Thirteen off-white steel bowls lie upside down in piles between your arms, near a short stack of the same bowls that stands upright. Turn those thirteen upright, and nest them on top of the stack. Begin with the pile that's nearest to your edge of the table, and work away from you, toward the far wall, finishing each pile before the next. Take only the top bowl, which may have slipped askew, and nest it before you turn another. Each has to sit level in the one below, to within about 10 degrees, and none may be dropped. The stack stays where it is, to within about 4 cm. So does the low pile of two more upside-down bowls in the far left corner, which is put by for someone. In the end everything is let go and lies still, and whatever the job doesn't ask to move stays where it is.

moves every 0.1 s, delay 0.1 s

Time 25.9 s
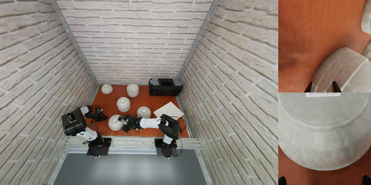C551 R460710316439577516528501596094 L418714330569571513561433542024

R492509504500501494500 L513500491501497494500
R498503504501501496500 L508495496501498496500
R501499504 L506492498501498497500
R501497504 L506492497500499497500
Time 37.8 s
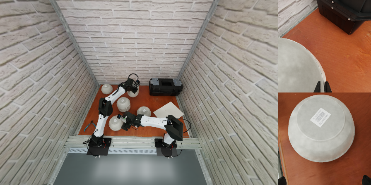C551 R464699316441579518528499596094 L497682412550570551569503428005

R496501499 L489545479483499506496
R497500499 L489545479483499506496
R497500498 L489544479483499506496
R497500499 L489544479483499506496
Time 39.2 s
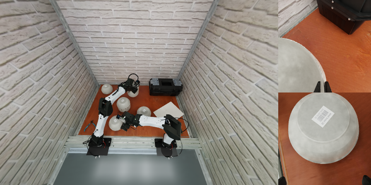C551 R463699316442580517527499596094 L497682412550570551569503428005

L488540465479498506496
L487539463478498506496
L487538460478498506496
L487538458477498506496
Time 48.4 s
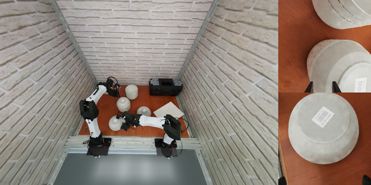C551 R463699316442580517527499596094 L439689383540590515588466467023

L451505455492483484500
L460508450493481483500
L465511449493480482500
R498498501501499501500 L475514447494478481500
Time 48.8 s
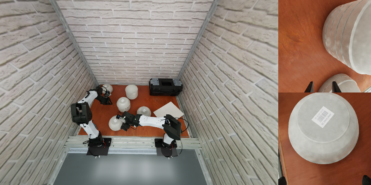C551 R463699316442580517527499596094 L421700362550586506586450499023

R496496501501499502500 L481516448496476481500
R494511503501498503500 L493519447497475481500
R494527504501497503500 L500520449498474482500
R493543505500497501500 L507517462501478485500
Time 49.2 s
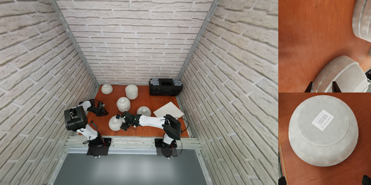C551 R461699316439578517527499596094 L417712337565576507570437535023

R494554504499497497500 L509515473503482489500
R494544504499498496500 L509509489506489494500
R494532503499498497500 L508506495507494497500
R497515501 L503499506509497500500
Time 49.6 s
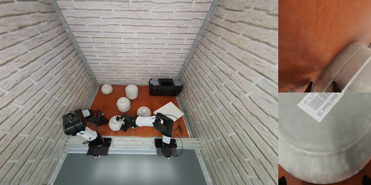C551 R460716317444582515526500597094 L422719325572568512555434550023

R498505501 L498496510509499502500
R498499501 L496497510508500503500
L495496510508500503500
L496497510508500503500
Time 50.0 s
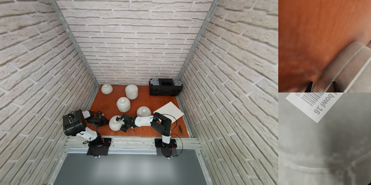C551 R459717317444581515526500597094 L422719325573567514553432551023

L496497510508501503500
L496497509508501503500
L496497508506501502500
L498497505504501501500
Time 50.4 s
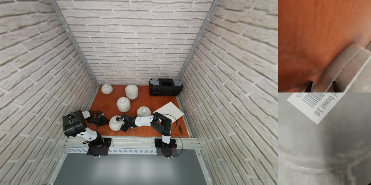C551 R459717317443581514524500597094 L421719327571568517555431547023

L500497502
L500497501
L500497501
L500497501
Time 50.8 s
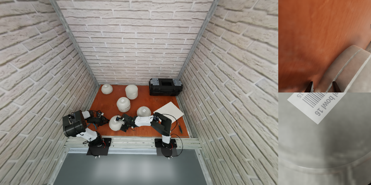C551 R459717317443581514524500597094 L421719327571569518556431545023

L500497501
L501497500
L501498499
L501499499
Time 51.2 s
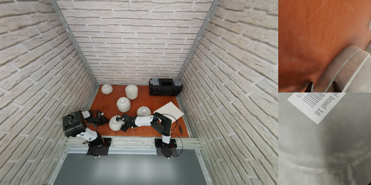C551 R459717317443581514524500597094 L421718327571568518556430545023

hold
hold
hold
hold
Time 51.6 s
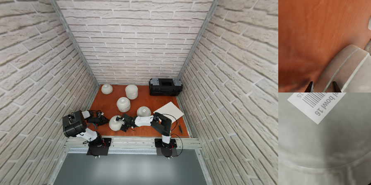C551 R459717317443581514524500597094 L421718327571568518555430545023

R495497499501499503500 L506500498500503500500
R489493498502498505500 L511500497500506500500
R479481502505498511500 L517497490496505496500
R471471506506499516500 L520495484493504492500
R460455508508498523500 L525491476489502488500
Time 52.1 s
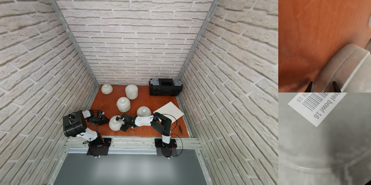C551 R458716318442580515524500597094 L422718328571569516557430543023

R449439510510497529500 L531488469485502484500
R449439510510497529500 L531488469485502484500
R450440510510497528500 L531488469485502485500
R450440510510497528500 L531488469485502485500
R450440510510497528500 L531488469485502485500
R450440510510497528500 L531488469485502485500
R450440510510497528500 L531488469485502485500
R450440510510497528500 L531488469485502485500
R450440510510497528500 L531488469485502485500
R449428511512494531500 L534479466482496482500
R448417512513490535500 L536470463480490480500
R448400512517487543500 L537457464481486480500
R448384512520485550500 L537449465481484479500
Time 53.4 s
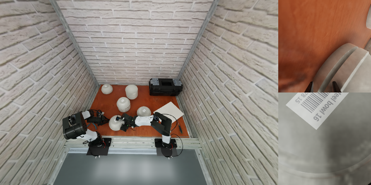C551 R458716318441580513521500598094 L423714327569570521556431545023

R453370511524486559500 L538445470484485479500
R457360510526486565500 L538446474486486480500
R463357509526488567500 L537450478488488481500
R469354508526488569500 L536455481489489482500
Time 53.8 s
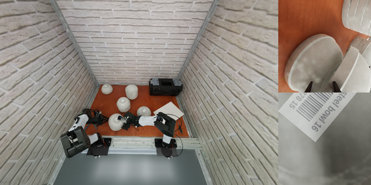C551 R459709321427567514516497599094 L426698326567566534547427549023

R476352506526488570500 L533459488492490483500
R483349505526488571500 L529463495495491485500
R491347505525489571500 L526466500496490487500
R498348503525489571500 L523469504497488490500
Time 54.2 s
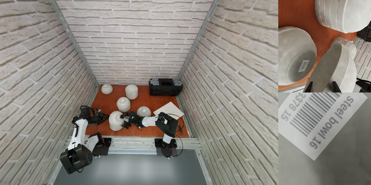C551 R459704323415549516516496599094 L432683328567559545538421548023

R506348502523489570500 L525470507497488488500
R512348502522490568500 L525472511498488486500
R520345502521491566500 L525480514496488484500
R526344501520491564500 L524488516494487484500
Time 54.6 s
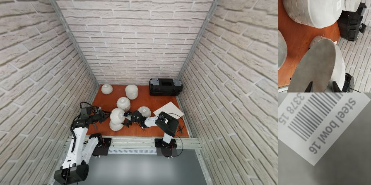C551 R461694326405527516516498599094 L441668330571546554526412540024

R530346501519491560500 L524494518493486484500
R532348500519492557500 L523499519492486483500
R531346500519493553500 L523508522490485484500
R529346499520494550500 L524518525487484484500
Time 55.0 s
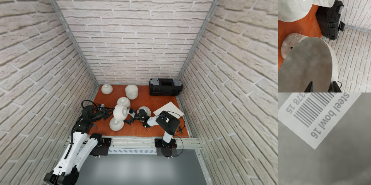C551 R467683329401506511512508599094 L451656335573527562507406533024

R529349498520494546500 L526526523485485485500
R530351499521495544500 L528535520483487487500
R529356498522496541500 L530545517481489490500
R528359498523498539500 L531552514480491493500
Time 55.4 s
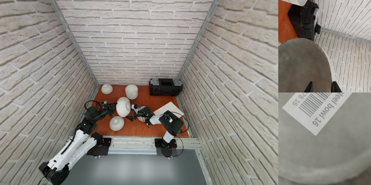C551 R473671333400494508507518598094 L459644341570505572481405524024

R527365498525501536500 L532566506477496501500
R526370498527503535500 L533581499475502508500
R522379497528504533500 L526590496473504514500
R518385496529505532500 L521596495472506517500
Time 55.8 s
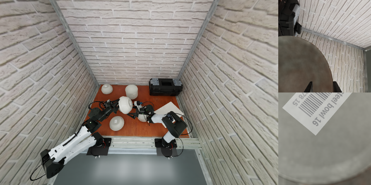C551 R476664334401489505502523597094 L464637344564490576464409518024

R516388495529506532500 L518600493472508520500
R516390494530507531500 L518602492472509521500
R516391494530508531500 L518603492472509522500
R516391495530508531500 L518603492472509522500
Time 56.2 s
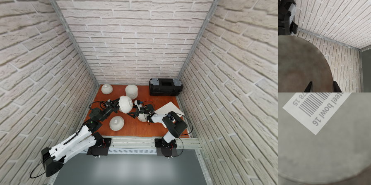C551 R476663334401489504501524597094 L464636344563488577461410518024

R516391495530508531500 L518603492471509522500
R516391495530508531500 L518603492471509522500
R516391495530508531500 L517601493471509522476
R516391495530508531500 L516598493470510522476
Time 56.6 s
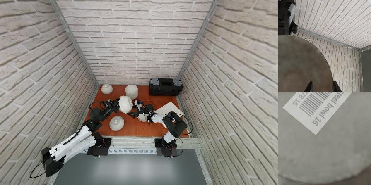C551 R476663334401489504501524597094 L464634344562486577459410517010

R516391495530508531500 L518603493469511524490
R516392495530508531500 L519605493469511524495
R515413497526507525500 L514577498478507518495
R512439498520506519500 L510554504486504512495
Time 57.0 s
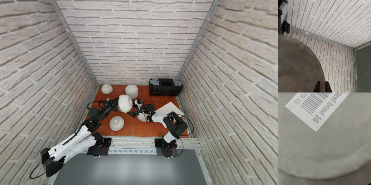C551 R476658335401485504501522597094 L463629344561482577456411513005

R513466499514505513500 L505530503494501508495
R514487500509504508500 L499502502504499503496
R534494516510516507500 L508501510507502518496
R552503531510528506500 L516501519510505532496
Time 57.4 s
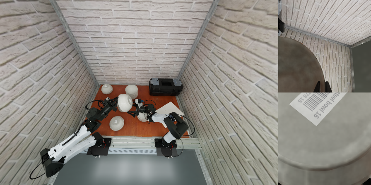C551 R478655335402480505502518598094 L463627344561479576458410509005

R564516557508549500500 L524507532512507545496
R563533571502563494500 L525502536516508549496
R552553568495564486500 L524494536521510548496
R548568565490562480500 L522489536524510547496
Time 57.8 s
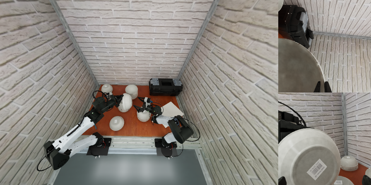C551 R497650353420468550552506586094 L471636357570513570509401510005

R530571549487546478500 L520494538525510547496
R515569534486532479500 L518502542524509548496
R506563520486518482500 L515509544523509549496
R502555513487510485500 L513512546523509550496
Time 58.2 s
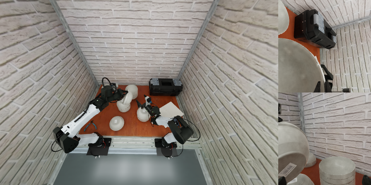C551 R504657364442477578580502560094 L479639369568537563554416492005

R502545507489505488500 L510516546523510550496
R499540504490502490500 L509519544522511551496
R498540502489501491500 L506524544520511550496
R497540501489500491500 L504527545519512550496
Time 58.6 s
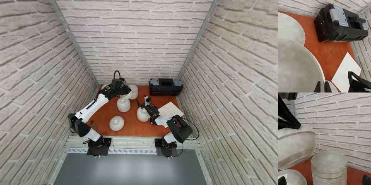C551 R505659366446480581583500556094 L484648381554559560584453472005

R497537500490499492500 L502527545517511545496
R498529499493499493500 L502525545516510540496
R499520497495499496500 L504517541513507528496
R500510497498499498500 L508509538511504517496
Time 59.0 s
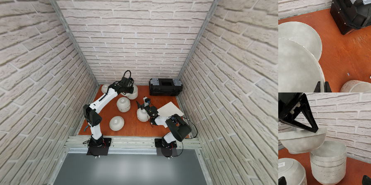C551 R504668367445491583583499555094 L486661392536574558590490457005

R500503498 L506498528511501509496
R499499499 L503490520510499504496
R500498499 L501486515510498502496
R500497499 L502483516511497500496
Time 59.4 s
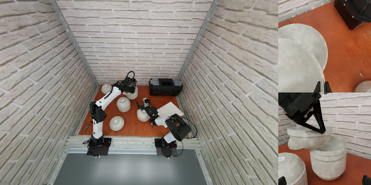C551 R504670366445492583583499556094 L487664395532576556589496454005

R500496499 L503484516511497500496
R500496500 L503485516511497500496
R500496500 L503485516510498499496
R500496500 L504486514509498498496
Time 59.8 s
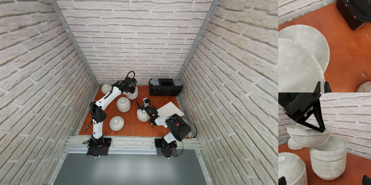C551 R505669366445492583583499556094 L487663396530575559589500455005

R500498500 L504489512507499498496
L503494508504499498496
L503498504
L502500501
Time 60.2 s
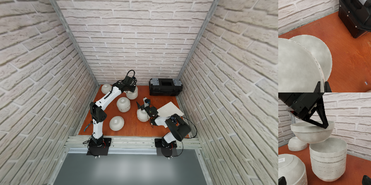C551 R505669366445491583583499556094 L488660399531570564590501456005

hold
hold
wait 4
R484514495490498493500 L507508506498501501496
R468529490481497486500 L514515514497501502496
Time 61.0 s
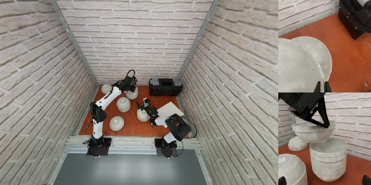C551 R504670366444493582583499556094 L488659400531570565590501456005

R447538475474490479500 L521523522498502502496
R439539466472487475500 L523531523498502503496
R445543452471485471500 L516532515499503502496
R452549442470484467500 L510526509501503501496
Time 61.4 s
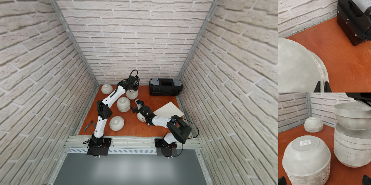C551 R482679355431522569570498571094 L496668408532570564589501455005

R467551431470483464500 L503520501501503501496
R477548425472483462500 L500516498501503500496
R488546424475483462500 L498517494499503501496
R495545423477483462500 L496517491497503501496
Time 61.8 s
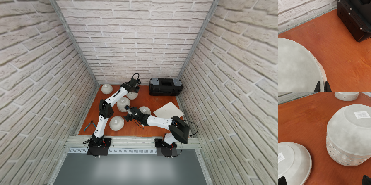C551 R467689332431558543551498586094 L497677409531572563589503454005

R499540438482486469500 L494522487493503503496
R499532452487489475500 L492531484489502504496
R499525473492494484500 L493531484489502504496
R496519487495497491500 L493530484489502504496
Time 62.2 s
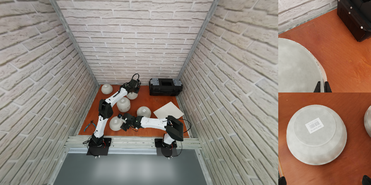C551 R464700315444579524537498593094 L497677409531571563588503453005

R498510496497500495500 L493530484489502504496
R498501499 L493530484489502504496
R497495499 L492530484489502504496
R497493499 L492530484489502504496
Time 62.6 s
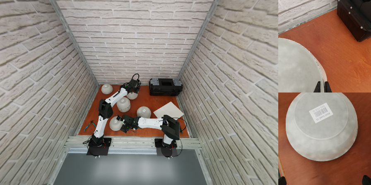C551 R464703314447582522536498593094 L497677409531571564588503453005

R498494499 L493529484489502504496
R499495499 L493529484489502504496
R499496499 L494529484488502504496
R501498499 L493529484488502505496
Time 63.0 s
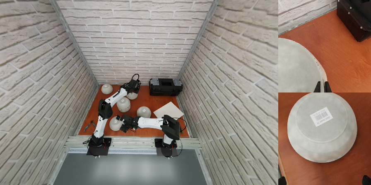C551 R463702314446582522537499593094 L497677409531570564588504453005

L494529484488502505496
L495527485489502504496
L495527485489502504496
L495526485489501504496
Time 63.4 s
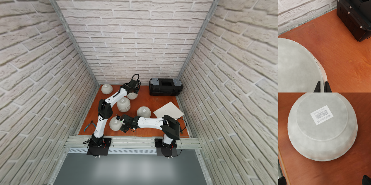C551 R464702314448582522537499593094 L497677408532570564588504452005

R499498501 L496526485489501504496
R499498500 L496526485489501504496
R499499500 L495526486489501504496
L494526486489501504496
L494526486489501504496
L494508488493500503520
L494490490497500502520
L489474481496500502515
L485451478
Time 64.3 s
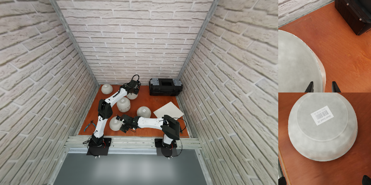C551 R464702314447582522537499593094 L496680406531575559587503451023

L466443469496498499500
L450434463495497496500
L434444466493495493500
L422464474491492493500
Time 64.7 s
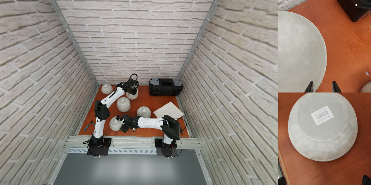C551 R464702314447582522537499593094 L485670394531581549587497450023

L420489478487490493500
L425505477485491492500
L432511471485491490500
L436508467486491488500
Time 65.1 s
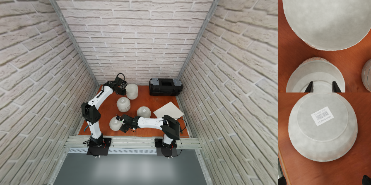C551 R463702314447582522537499593094 L457677385531589533592481466023

L441503463489490485500
L445502461490489483500
L451505455490488480500
L456507453490487478500
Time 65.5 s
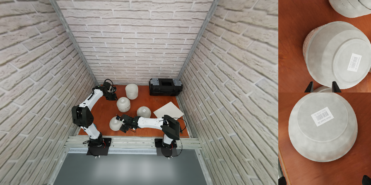C551 R463702314447582522537499593094 L436685371541589519591461488023

L464509448491484475500
L469510446493481472500
L477511446495478471500
L482511449498475470500
